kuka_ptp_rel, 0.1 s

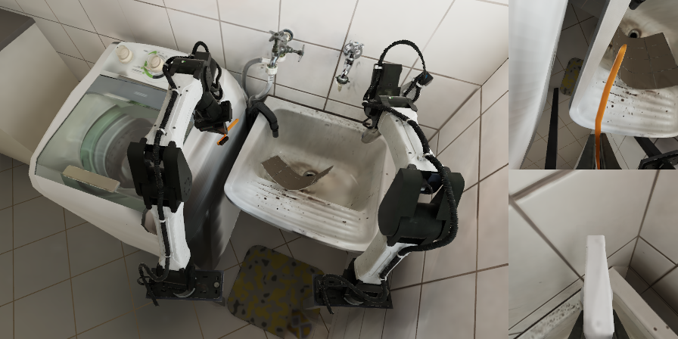R joints -4 104 88 -30 36 41, 474 -359 512, 53 -62 -58, -81 -57 -14, 18. L joints -6 119 118 -84 16 -11, 409 140 466, 6 -28 -96, 5 -96 28, 4. Camera -82 22 1140, 47 3 -88, 4 -100 -1

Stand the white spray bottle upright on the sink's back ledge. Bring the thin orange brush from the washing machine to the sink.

R: PTP_REL {A1 -0.10, A2 1.08, A3 2.43, A4 -2.61, A5 1.45, A6 1.60}
R: GRIP(0.0)
L: PTP_REL {A1 -1.04, A2 0.35, A3 -0.11, A4 0.28, A5 1.24, A6 -2.49}
L: GRIP(0.0)
